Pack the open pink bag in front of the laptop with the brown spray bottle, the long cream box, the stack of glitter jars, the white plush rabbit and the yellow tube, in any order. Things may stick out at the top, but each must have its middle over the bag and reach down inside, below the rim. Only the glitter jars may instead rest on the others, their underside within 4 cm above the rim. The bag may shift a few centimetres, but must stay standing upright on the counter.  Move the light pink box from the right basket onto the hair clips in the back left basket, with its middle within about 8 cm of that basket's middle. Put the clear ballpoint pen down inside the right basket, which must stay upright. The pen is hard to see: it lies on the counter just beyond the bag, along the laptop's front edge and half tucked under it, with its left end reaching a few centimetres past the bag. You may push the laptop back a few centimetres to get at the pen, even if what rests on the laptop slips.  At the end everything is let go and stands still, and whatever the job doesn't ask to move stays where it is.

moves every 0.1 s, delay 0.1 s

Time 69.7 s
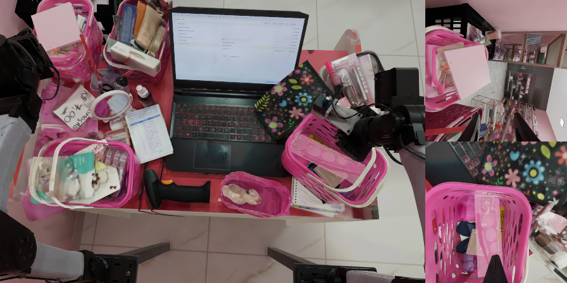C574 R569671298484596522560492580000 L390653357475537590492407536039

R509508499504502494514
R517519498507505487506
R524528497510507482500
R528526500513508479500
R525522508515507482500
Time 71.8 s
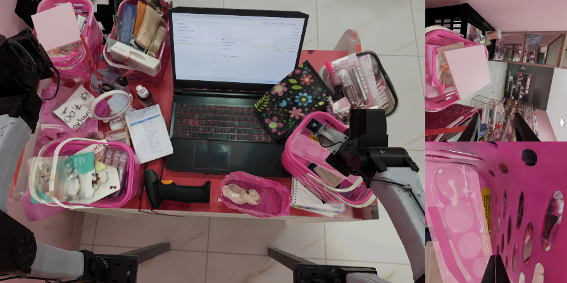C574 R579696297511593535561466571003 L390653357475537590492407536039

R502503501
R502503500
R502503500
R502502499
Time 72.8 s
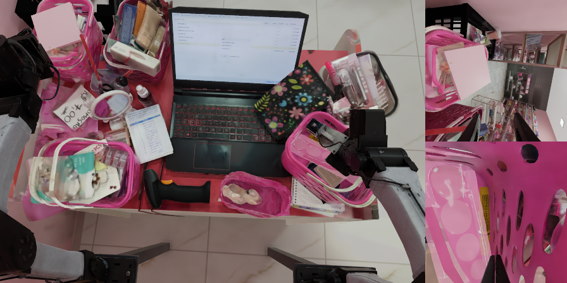C574 R579697298511593535562465571003 L390653357475537590492407536039

R502507503
R502506504
R502506505
R501507505
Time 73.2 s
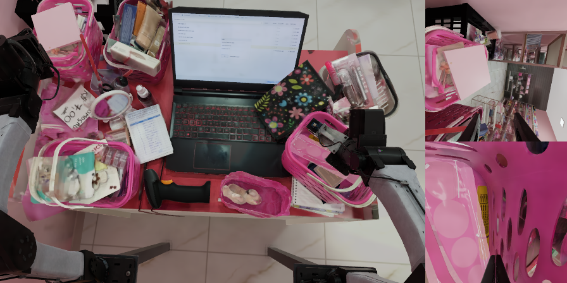C574 R580700299512593535562466571003 L390653357475537590492407536039

R501506504
R500506502
R500506502
R499507502
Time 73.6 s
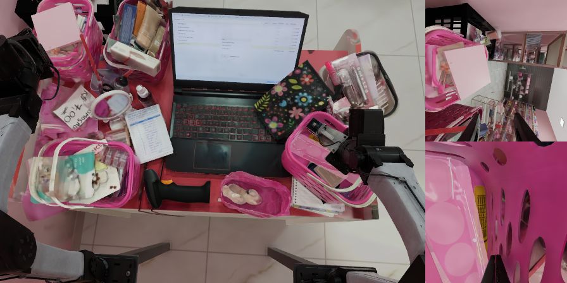C574 R581702299512593535562466570003 L390653357475537590492407536039

R499509501
R498509501
R498509500
R498510498
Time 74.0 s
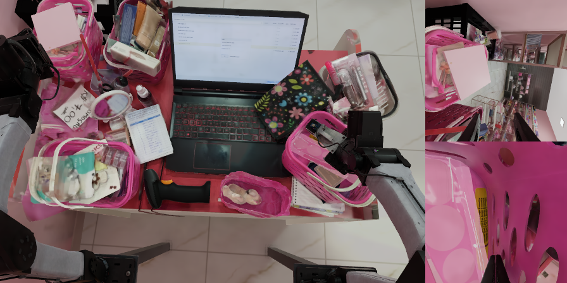C574 R581704300512593536562465570003 L390653357475537590492407536039

R497509498
R497507498500499501507
R496508496499499501507
R495508494498499501508
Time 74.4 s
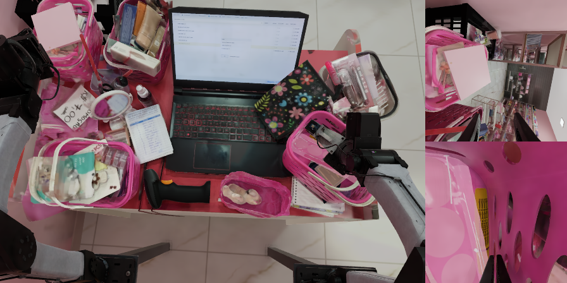C574 R581705300513592537561463570007 L390653357475537590492407536039

R495508494498499501505
R495508494498499501507
R495505496498499501505
R495504496499500501508
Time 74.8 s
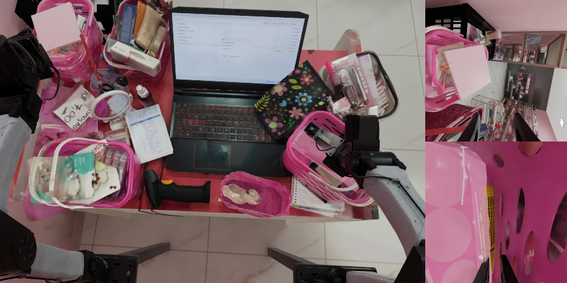C574 R581707299513592536561464570015 L390653357475537590492407536039

R494504496499500501506
R495503496
R495501498
R495501498
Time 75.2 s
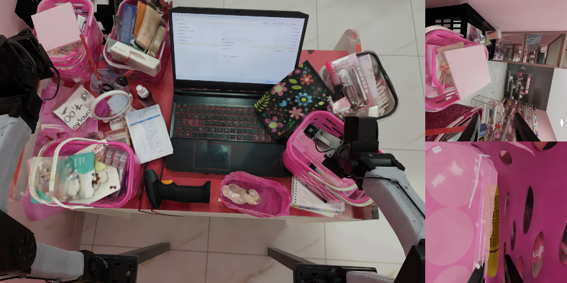C574 R581707298513592536561464570022 L390653357475537590492407536039

R495501498
R495501498
R495501498
R496501498
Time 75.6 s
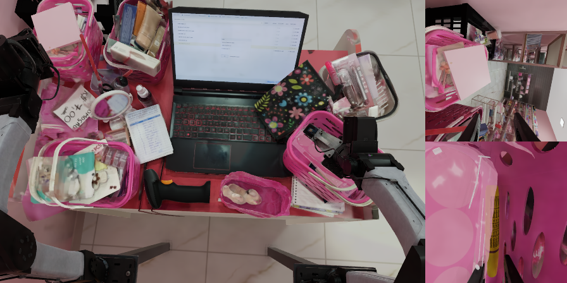C574 R581708298513592536561464570022 L390653357475537590492407536039

R498501498
R499500498
hold
hold
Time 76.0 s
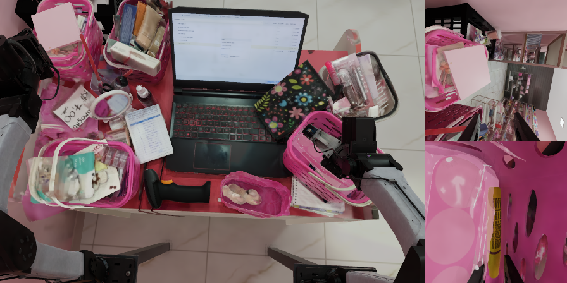C574 R580708298513592536562464570022 L390653357475537590492407536039

hold
hold
hold
hold
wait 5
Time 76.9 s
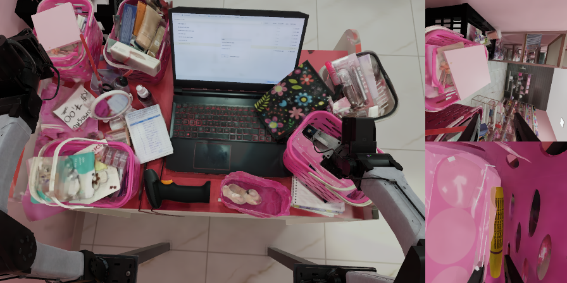C574 R580708298512593535562465571022 L390653357475537590492407536039

hold
R501499502
R501499502
R501501502
R501502502
R501504503
R501506503
R502507504
R502509504
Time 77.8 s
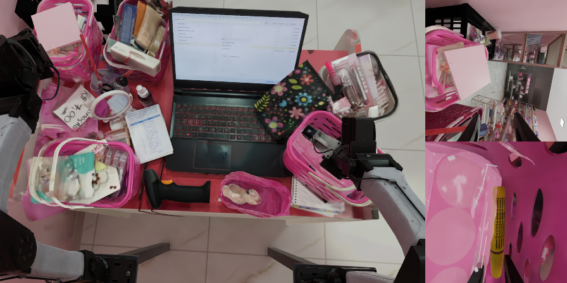C574 R580708298512593535562465571022 L390653357475537590492407536039

R502510504
R502512504
R502511503
R502509503
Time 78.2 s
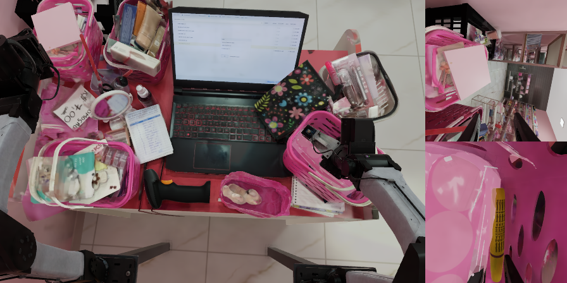C574 R580709298512593536562465571022 L390653357475537590492407536039

R502507503
R502506503
R502506503
R502506503
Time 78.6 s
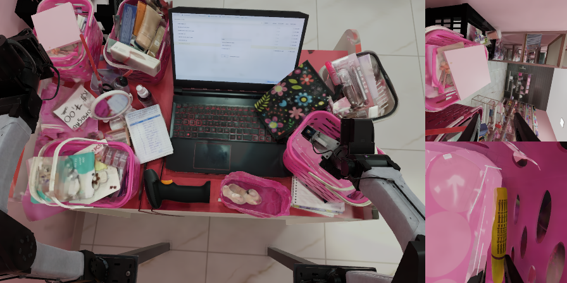C574 R580710298512593535562465571022 L390653357475537590492407536039

R501505503
R501503502
hold
hold
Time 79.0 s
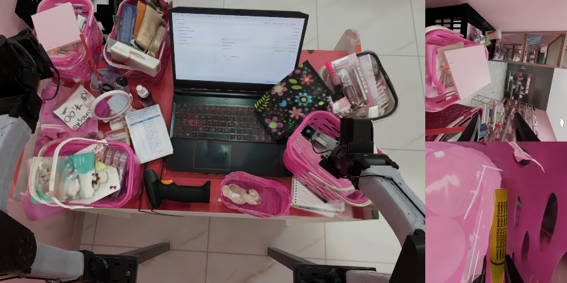C574 R580711299512593535562465571022 L390653357475537590492407536039

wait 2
R500501500
R500502500
R501503500
R501504500
R501503500
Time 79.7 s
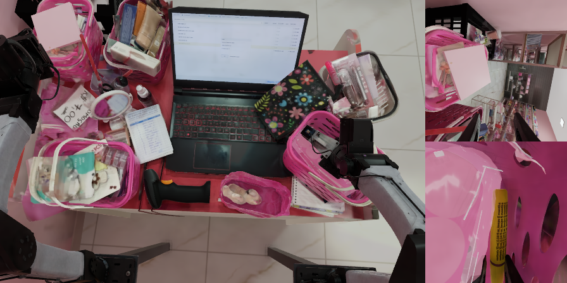C574 R580712299512593536561465571022 L390653357475537590492407536039

R501503500
R501503500
R501503501
R501503500
R501503500
R501503500
R501503500
R501503500500500500495
R501503500500500500495
R501502500499500500490
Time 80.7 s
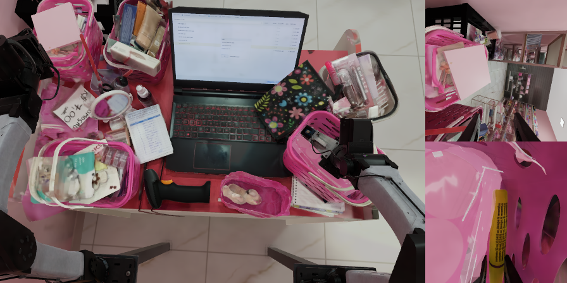C574 R580712299512593536561465571021 L390653357475537590492407536039

R500502499499500500491
R500502498499500500492
R500502498499500500492
R500502498499500500505
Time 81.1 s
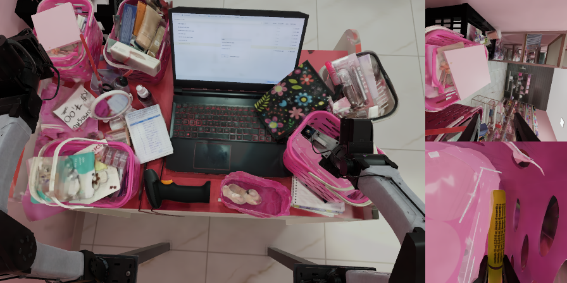C574 R580712299512592537561464571017 L390653357475537590492407536039

R500502498
R500502498
R500502498
R500502498
R500502498
R500502498
R500502498
R500502498
R500502498
R500496498
R500490498
R500484498
R500478498
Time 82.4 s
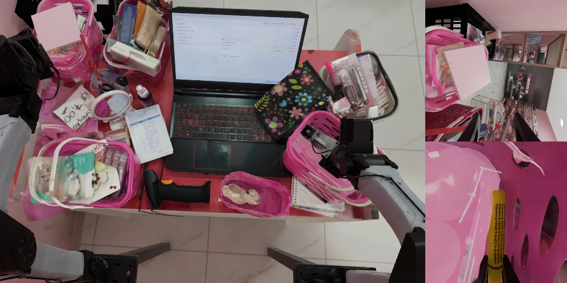C574 R580712299512592537561464571017 L390653357475537590492407536039

R500472498
R499466500500500501500
R497457500500500502500
R495452498498501504500
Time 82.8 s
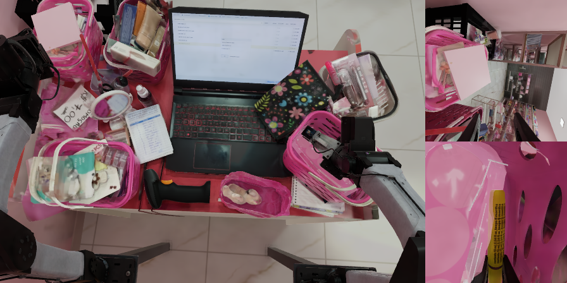C574 R580709297512594532561468572017 L390653357475537590492407536039

R492449494496500506500
R490448489493500507500
R488445487491500509500
R486441486490499511500
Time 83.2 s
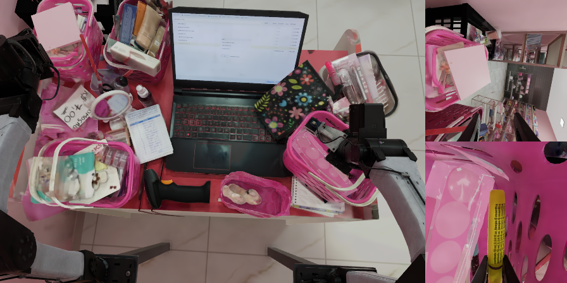C574 R579698298507596527562474574017 L390653357475537590492407536039

R484435485489497513500
R483434483487495515500
R473440476485491514500
R463446468484487514500
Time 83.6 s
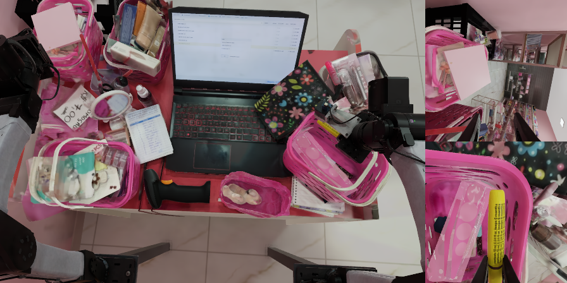C574 R576681299498597523563483576017 L390653357475537590492407536039

R455465459486486510500
R450481456489486507500
R450492456492488504500
R465491465496492502500
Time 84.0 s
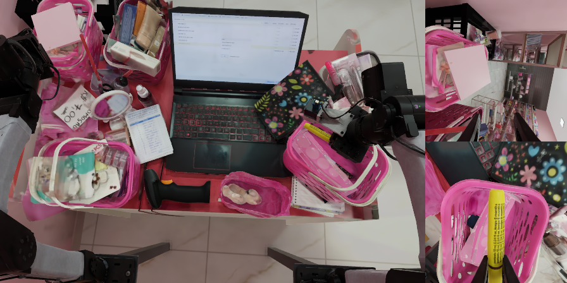C574 R564671293487599510552499585017 L390653357475537590492407536039

R468487470499495502500
R467487472501495502500
R462489469501495502500
R469489474501496502500
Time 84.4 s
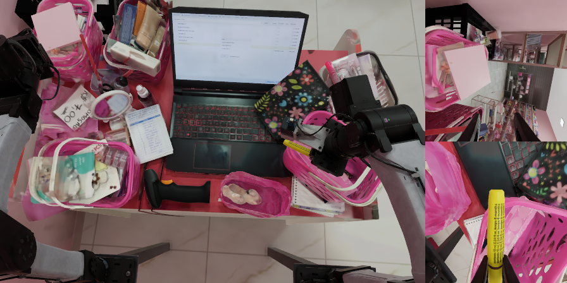C574 R552672285486599504543502590017 L390653357475537590492407536039

R471488477502497501500
R469489478503496501500
R464491474503495501500
R471489478503496501500
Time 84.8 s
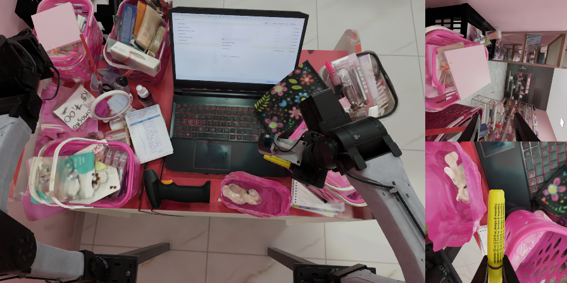C574 R541673279485599502535503594017 L390653357475537590492407536040

R474490480503498501500
R474491481503498501500
R473492480503497501500
R473492480503497501500
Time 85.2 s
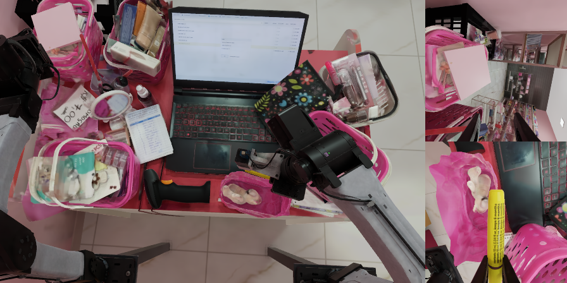C574 R531674273485599501528503596017 L390653357475537590492407536040

R485490488503500501500
R493496492503501501500
R497501495502502501500
R497504494
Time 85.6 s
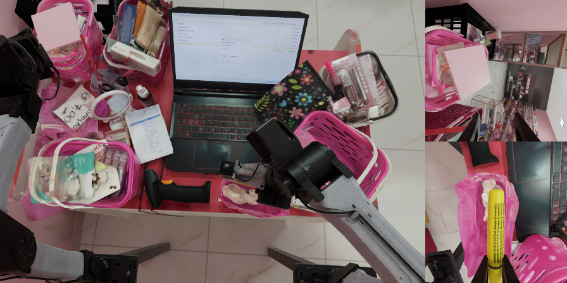C574 R525674270485599501523503597017 L390653357475537590492407536040

R496500495503501501500
R495498496504500502500
R495497497504500502500
R497497497503501502500
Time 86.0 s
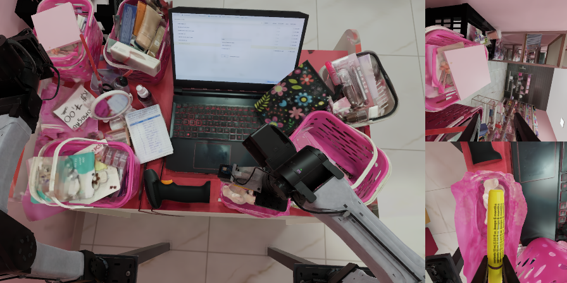C574 R524679268486599500523503597017 L390653357475537590492407536040

R496496497503501502500
R497494497503501502500
R497492496503501502500
R498490497503501502500
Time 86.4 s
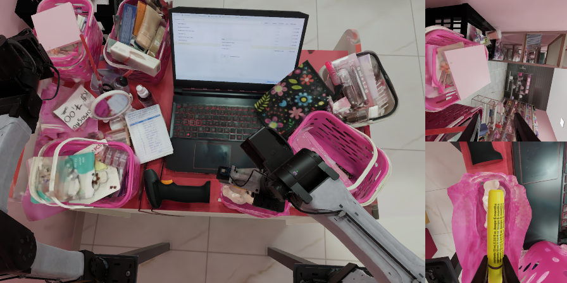C574 R523682268486599500523503597017 L390653357475537590492407536040

R499489497503501501500
R500489497503501501500
R500489496
R500489497
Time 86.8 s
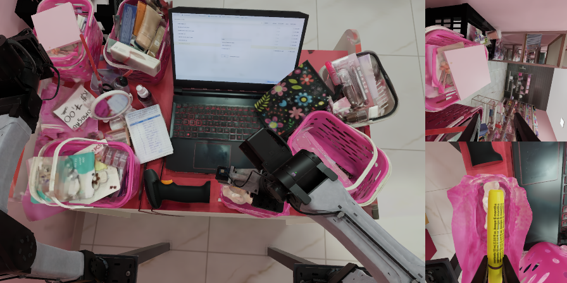C574 R523682268486599501523503597017 L390653357475537590492407536040

R501491498
R501495498
R501498499
hold
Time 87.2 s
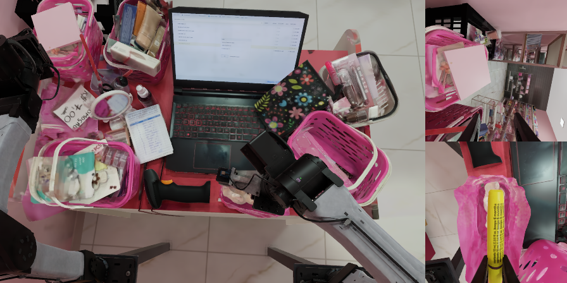C574 R523680268485599503524501597017 L390653357475537590492407536040

R500498501
R499498501
R499498502
R499498502
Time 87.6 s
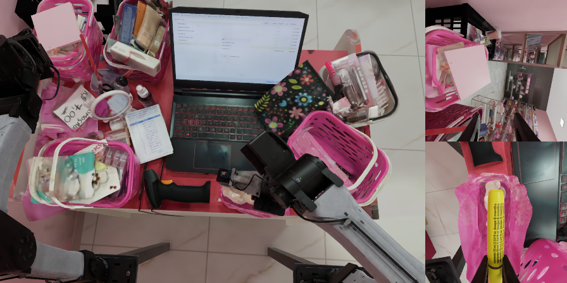C574 R523679267485599503524501597017 L390653357475537590492407536040

R499499501
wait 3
R500503500
R500506500
R500509500
R500512500
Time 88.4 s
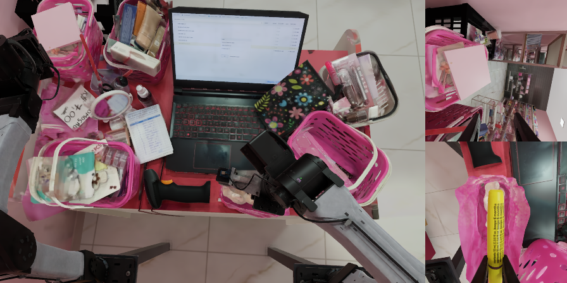C574 R523679268485599503524500597017 L390653357475537590492407536040

R500514499
R500514499
R500514500
R500515500
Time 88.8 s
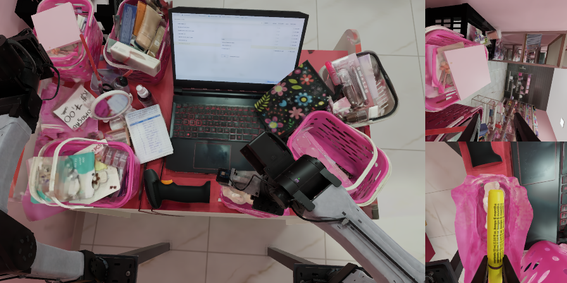C574 R523681268485599503524501597017 L390653357475537590492407536040

R500515500
R500514499
R500514500
R500515499
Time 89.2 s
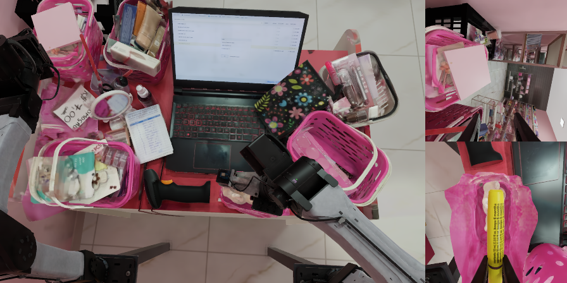C574 R523684268485599503524500597017 L390653357475537590492407536040

R500515499
R500516499
R499514500
R499515499
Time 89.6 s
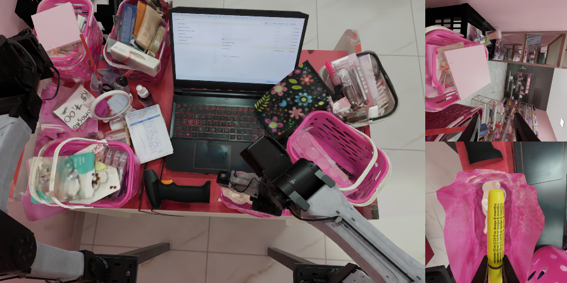C574 R523687267485599503524500597017 L390653357475537590492407536040

R500515499
R500517499
R500517499
R500516499
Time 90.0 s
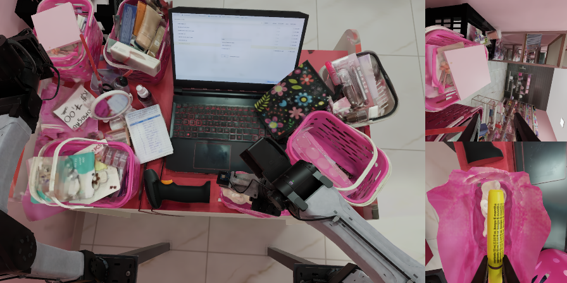C574 R523689268484599504524500597017 L390653357475537590492407536040

R500517498
R500518498
R500519498
R500520498
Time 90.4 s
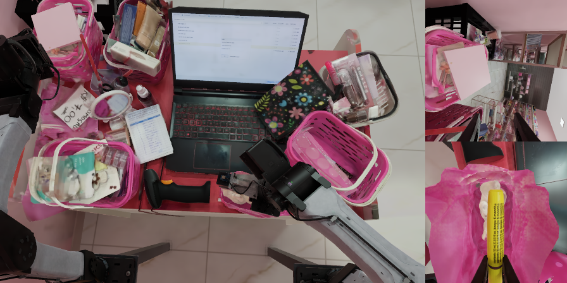C574 R523691268484599504524500597017 L390653357475537590492407536040

R500519498
R500519498
R500520499
R501521498
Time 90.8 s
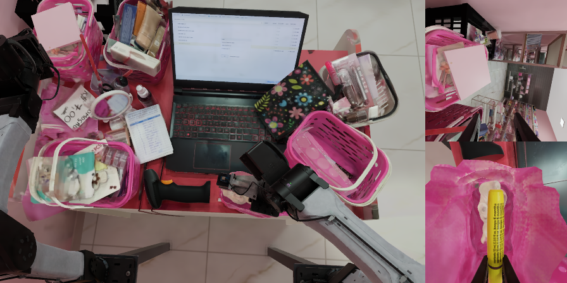C574 R523693268483598505524499597017 L390653357475537590492407536040

R501522498
R501520498
R501517498
R501514498
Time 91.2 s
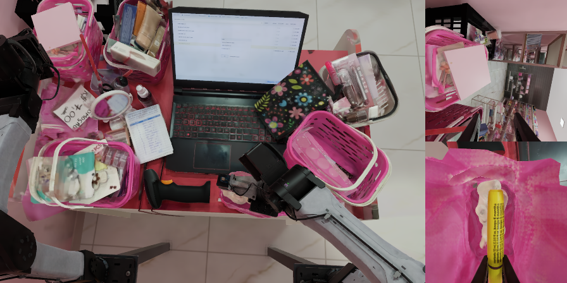C574 R523696268484599505524499597017 L390653357475537590492407536040

R501513497
R502513497
R502513496497500498500
R502511496
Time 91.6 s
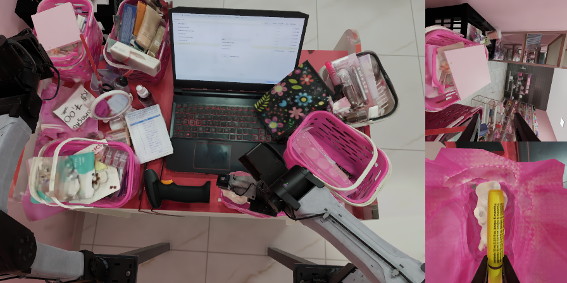C574 R522697268483598505524499597017 L390653357475537590492407536040

R501506498
hold
hold
hold
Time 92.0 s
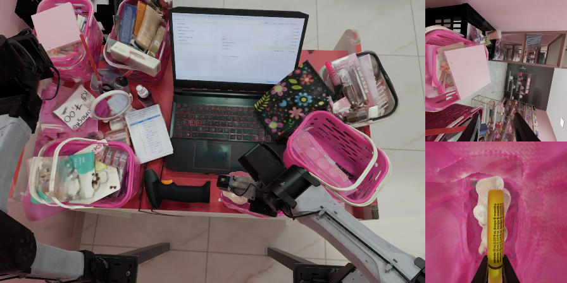C574 R523700267485599503524501597017 L390653357475537590492407536040

R500500499500500500514
R500500499500500500506
hold
hold
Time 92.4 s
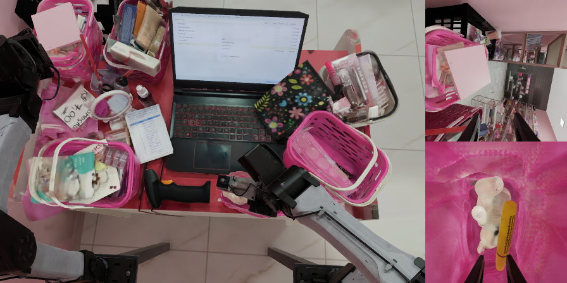C574 R523700267485599503524501597026 L390653357475537590492407536040

hold
hold
hold
hold
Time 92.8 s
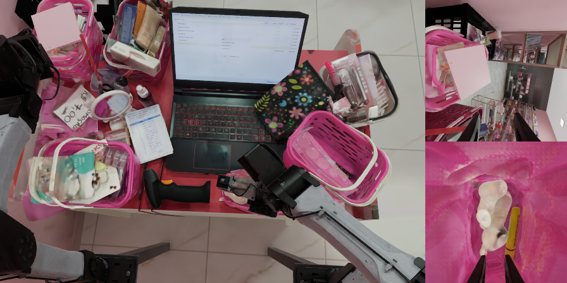C574 R523700267485599503524501597023 L390653357475537590492407536040

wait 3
R500487500
R500475500
R500463500
R498454502
R500452500
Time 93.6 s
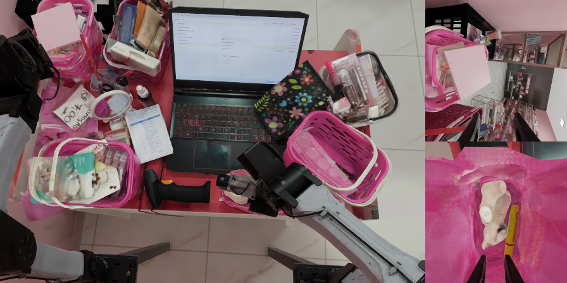C574 R523695267485599503524501597023 L390653357475537590492407536040

R503454497
R503447496
R503439496
R488451499502498498495
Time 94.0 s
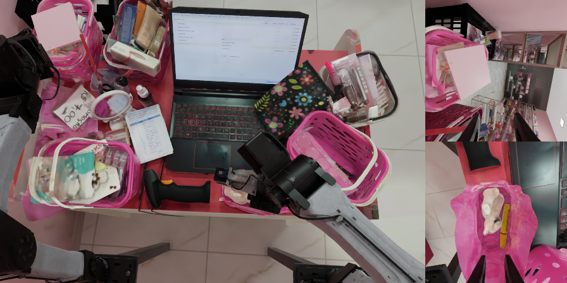C574 R521683269484599504524500597023 L390653357475537590492407536040

R476471501503496497495
R472494501502496494500
R469506507503497493493
R467505513507498495495
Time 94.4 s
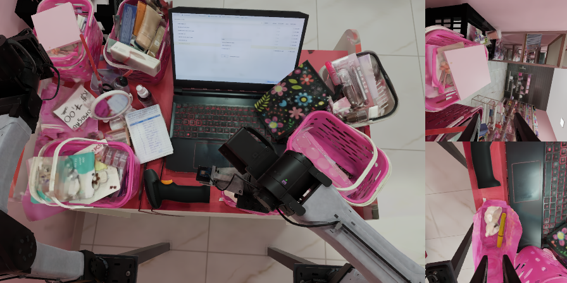C574 R512671269484598507518496598017 L390653357475537590492407536040

R462503516510497497500
R458502519511497498495
R456502522512497499495
R456503523512497499500
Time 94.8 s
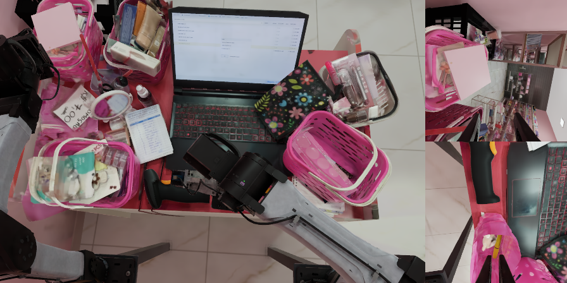C574 R500674271488599512512490599008 L390653357475537590492407536040

R458507522512497499500
R459511522511497499500
R462513521511498499500
R471522520509499500495
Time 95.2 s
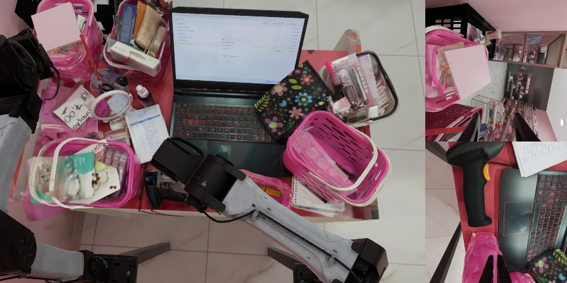C574 R487678275489598519506481598006 L390653357475537590492407536040

R479530518508499500495
R487530516506500501500
R492537514505500500500
R493541513504500501500
